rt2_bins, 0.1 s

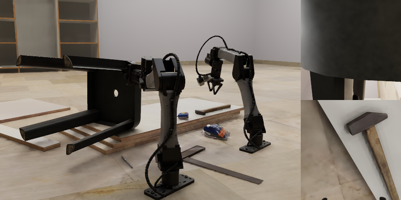R 376 -476 221, 19 -9 -98, 87 -44 21, 51. L 465 145 374, 99 1 16, 15 14 -98, 8. Camera -674 1051 503, 71 -68 -18, -69 -72 0

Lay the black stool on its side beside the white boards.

0 128 128 128 128 128 128 114 129 130 128 128 128 128 255
